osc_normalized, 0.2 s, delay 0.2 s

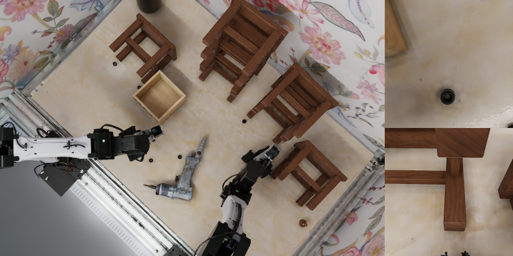R 505 -233 35, 88 -4 -47, -4 -100 1, 14. L 236 111 60, 38 -17 -91, -40 -92 0, 22. Camera 277 -71 1146, 10 8 -99, 67 -74 0

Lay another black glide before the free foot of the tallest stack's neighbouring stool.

[0.003, -0.002, 0.003, 0.000, 0.000, 0.000, 0.85, -0.001, 0.005, -0.005, 0.008, 0.002, 0.001, 0.54]
